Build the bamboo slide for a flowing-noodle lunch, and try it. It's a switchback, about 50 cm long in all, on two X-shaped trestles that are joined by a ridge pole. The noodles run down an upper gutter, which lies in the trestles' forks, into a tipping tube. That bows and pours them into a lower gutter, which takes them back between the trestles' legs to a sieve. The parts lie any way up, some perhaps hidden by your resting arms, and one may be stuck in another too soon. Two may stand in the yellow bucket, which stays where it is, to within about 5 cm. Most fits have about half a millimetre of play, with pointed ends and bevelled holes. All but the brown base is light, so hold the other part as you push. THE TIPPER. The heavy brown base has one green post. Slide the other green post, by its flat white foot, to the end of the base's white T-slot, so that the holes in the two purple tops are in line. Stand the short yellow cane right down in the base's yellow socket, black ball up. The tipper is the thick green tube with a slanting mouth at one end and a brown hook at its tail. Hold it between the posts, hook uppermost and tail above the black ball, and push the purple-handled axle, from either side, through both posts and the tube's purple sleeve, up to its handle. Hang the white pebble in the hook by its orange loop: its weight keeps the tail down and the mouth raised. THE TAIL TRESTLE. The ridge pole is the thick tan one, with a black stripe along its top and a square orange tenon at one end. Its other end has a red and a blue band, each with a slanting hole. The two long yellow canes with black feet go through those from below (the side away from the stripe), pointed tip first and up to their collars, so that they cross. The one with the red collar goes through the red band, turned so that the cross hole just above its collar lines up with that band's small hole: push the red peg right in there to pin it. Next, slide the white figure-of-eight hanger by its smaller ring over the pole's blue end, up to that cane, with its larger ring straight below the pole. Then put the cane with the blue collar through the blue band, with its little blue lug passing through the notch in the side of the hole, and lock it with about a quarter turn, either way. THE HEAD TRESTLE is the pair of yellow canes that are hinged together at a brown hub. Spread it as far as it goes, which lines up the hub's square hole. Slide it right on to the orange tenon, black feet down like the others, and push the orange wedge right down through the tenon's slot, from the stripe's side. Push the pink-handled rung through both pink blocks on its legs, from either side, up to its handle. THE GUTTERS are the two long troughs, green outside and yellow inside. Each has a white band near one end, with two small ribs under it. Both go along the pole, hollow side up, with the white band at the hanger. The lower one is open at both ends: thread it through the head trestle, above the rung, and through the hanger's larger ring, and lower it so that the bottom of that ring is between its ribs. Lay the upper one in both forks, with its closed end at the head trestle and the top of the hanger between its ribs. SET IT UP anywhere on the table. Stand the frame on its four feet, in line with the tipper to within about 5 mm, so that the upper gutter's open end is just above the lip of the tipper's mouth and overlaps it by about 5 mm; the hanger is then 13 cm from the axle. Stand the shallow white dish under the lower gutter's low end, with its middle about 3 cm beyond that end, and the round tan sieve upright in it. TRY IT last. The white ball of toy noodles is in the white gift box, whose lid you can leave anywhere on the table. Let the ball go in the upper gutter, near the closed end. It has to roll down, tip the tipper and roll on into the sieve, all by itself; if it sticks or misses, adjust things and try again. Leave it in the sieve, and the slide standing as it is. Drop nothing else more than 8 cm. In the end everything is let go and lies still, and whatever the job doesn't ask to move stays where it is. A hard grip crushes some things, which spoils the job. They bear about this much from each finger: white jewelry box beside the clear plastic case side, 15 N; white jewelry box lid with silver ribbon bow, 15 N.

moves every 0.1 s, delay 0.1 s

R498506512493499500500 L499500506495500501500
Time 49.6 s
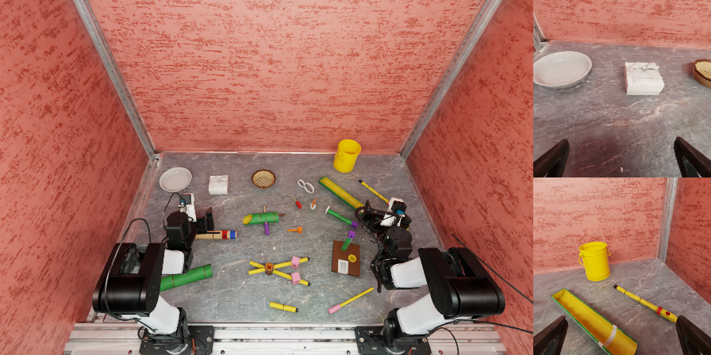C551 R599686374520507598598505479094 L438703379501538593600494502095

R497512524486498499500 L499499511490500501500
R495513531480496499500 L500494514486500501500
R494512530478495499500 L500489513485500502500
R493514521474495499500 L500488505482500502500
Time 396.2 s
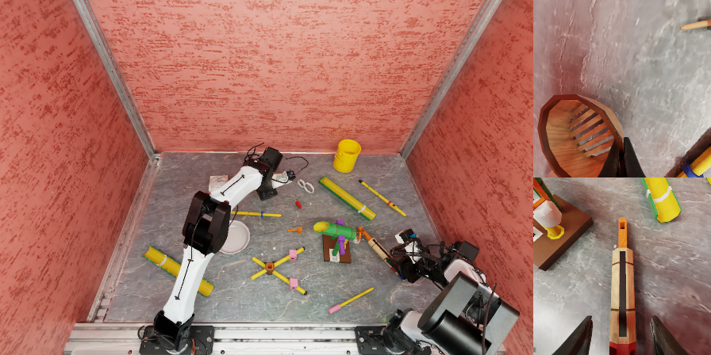C551 R606708339464571561586500551049 L499708405508591541537535414005

L488480465500482500496
L487480462500482500496
L487479461502480500496
L488479465503482500496
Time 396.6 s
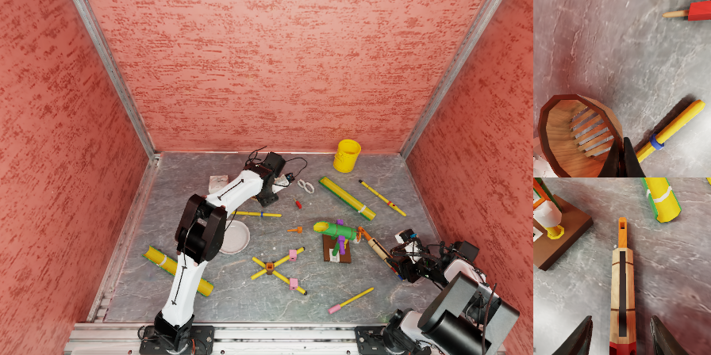C551 R606708339464571561586500551049 L497706394501592538550533420005

L486479464504482500496
L484481463505481500496
L482484465505482500496
L481484465506481500496
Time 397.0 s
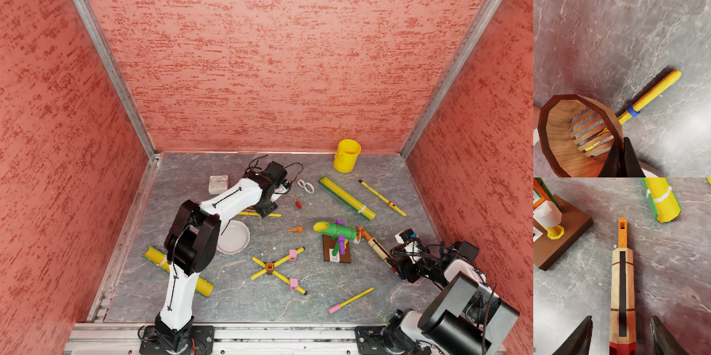C551 R606708339464571561586500551049 L493704381494593537562532428005

L480485464507480500496
L479487465507481501496
L478488466508482501496
L478489469508483501496
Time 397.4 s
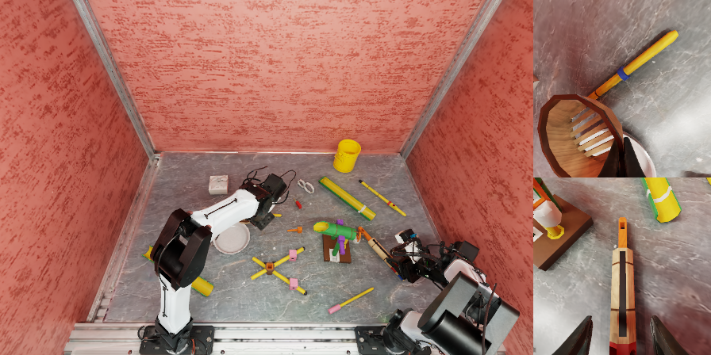C551 R606708339464571561586500551049 L488703370487592536572534439005

L477491471508484501496
L481491478508487500496
L484495484508489500496
L487497489507491500496
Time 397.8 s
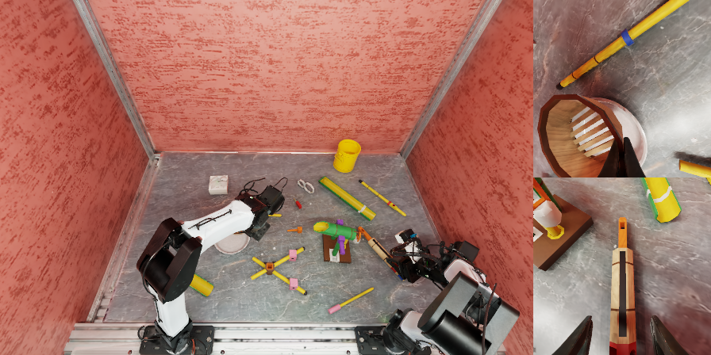C551 R606708339464571561586500551049 L482704360482591537579536451005

L489499491507493501496
L491498493507494501496
L492497493507495501496
L492495494507496501496
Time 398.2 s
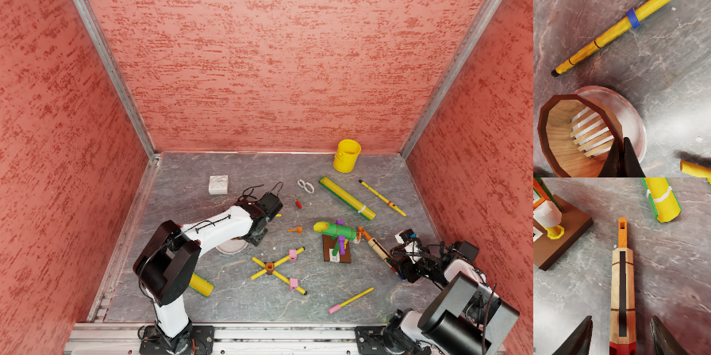C551 R606708339464571561586500551049 L481707358479591537581537455005

L492495494506496501496
L491496494506496501496
L492494495506497501496
L493492496506498501496
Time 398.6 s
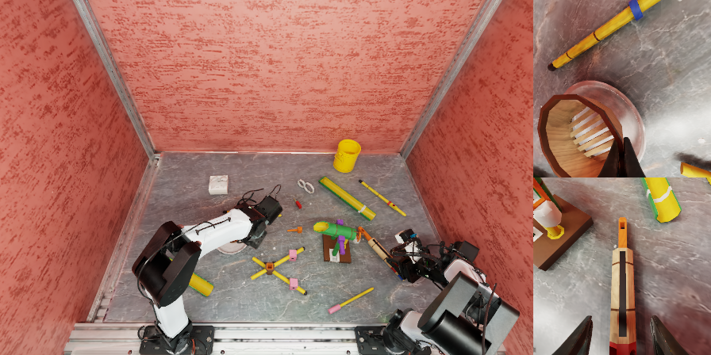C551 R606708339464571561586500551049 L480708356478590537582537457005

L495490498506498501496
L495490498506499501496
L494490498505499501496
L494491497505499501496
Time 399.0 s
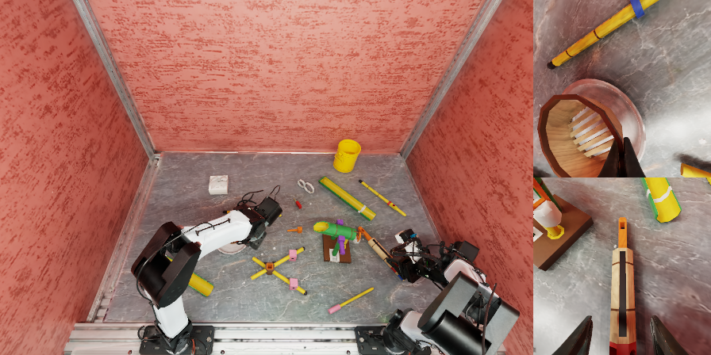C551 R606708339464571561586500551049 L480709356478590538583537458005

L495491498504499501496
L497495499
L498499500
L498502499
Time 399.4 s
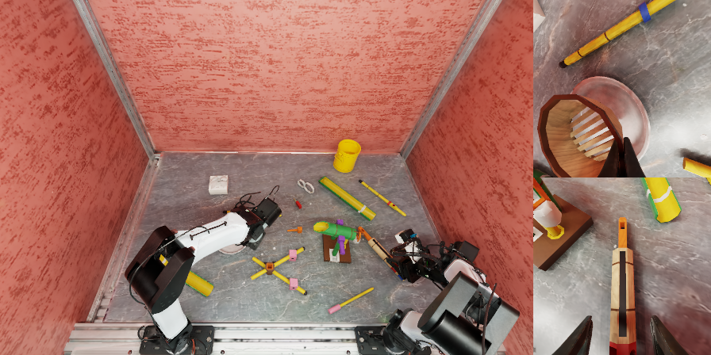C551 R606708339464571561586500551049 L479706356478588542583540461005

L499502499
L499502499
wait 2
L500508499
L500515500
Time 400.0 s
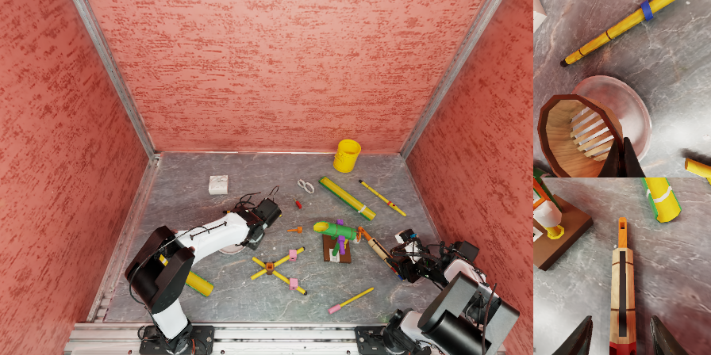C551 R606708339464571561586500551049 L478706356477588542583540461005

L500513500
L501515502
L502515504
L501518503
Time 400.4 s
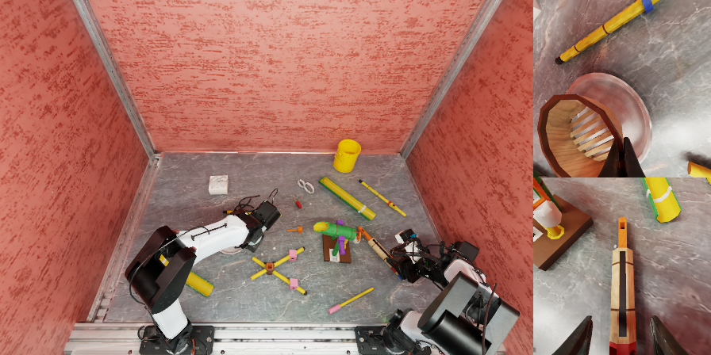C551 R606708339464571561586500551049 L478709355477588542583540461005

L500515503
L500514503
L501514503
L501515502
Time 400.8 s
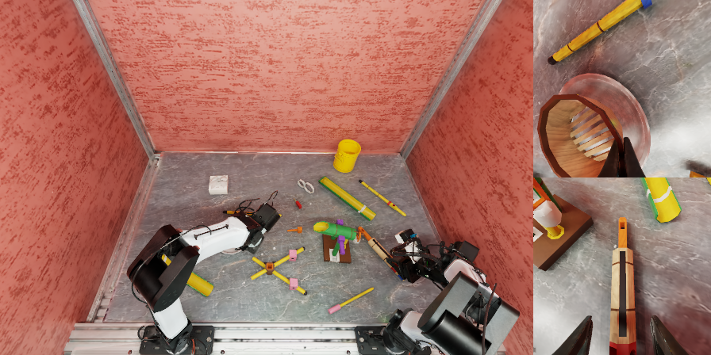C551 R606708339464571561586500551049 L478711355478588542583540461005

L501517502
L500515502
L501512502
L501509502
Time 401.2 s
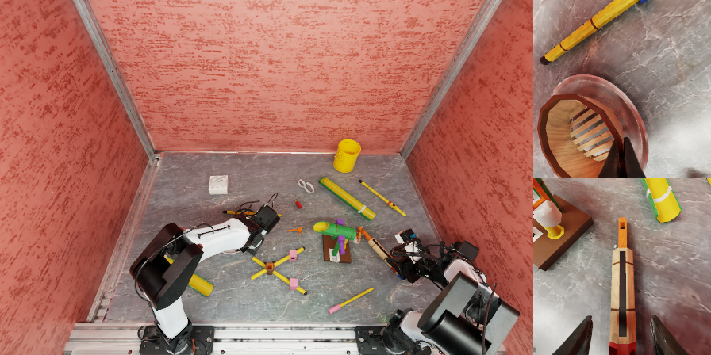C551 R606708339464571561586500551049 L478714355478588542583540461005

L501508502
L500508501
L500508501
L500506500
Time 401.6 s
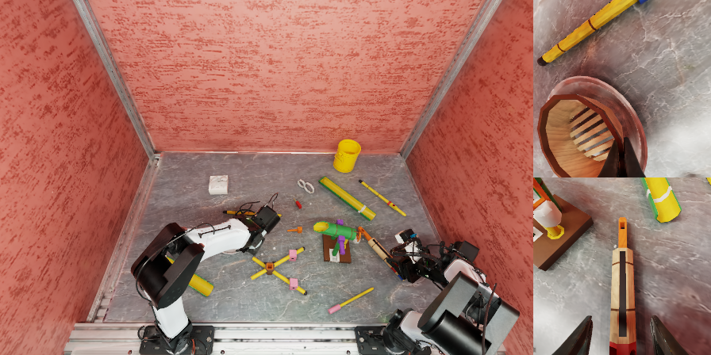C551 R606708339464571561586500551049 L478715356478588542583540461005

L500503500
hold
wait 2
L500500500500500500514
L500500500500500500508
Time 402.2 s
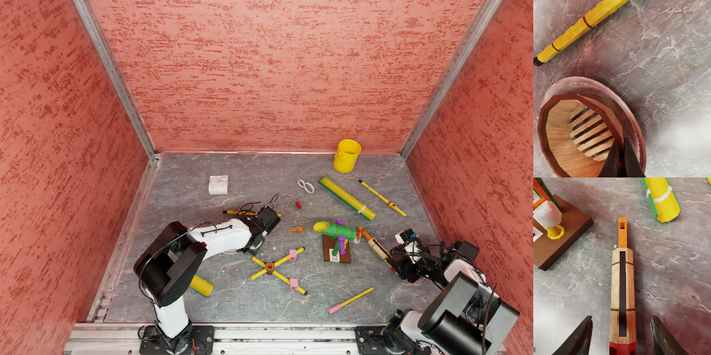C551 R606708339464571561586500551049 L478716356477588542583540461006

L500500500500499500505
hold
hold
hold
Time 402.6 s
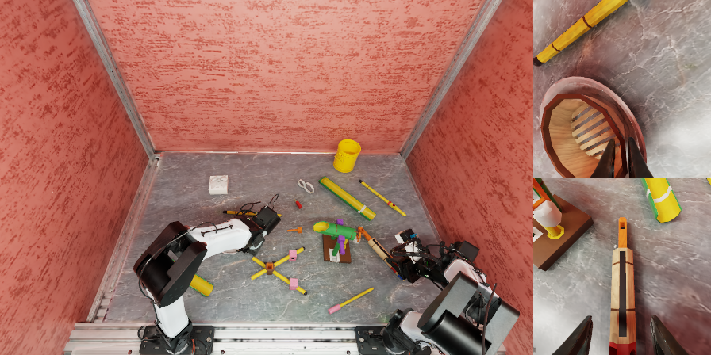C551 R606708339464571561586500551049 L478716356477588542583540461013

hold
L502490495
L505480489499500500500
L507470486
L511460485
L508465490502500498500
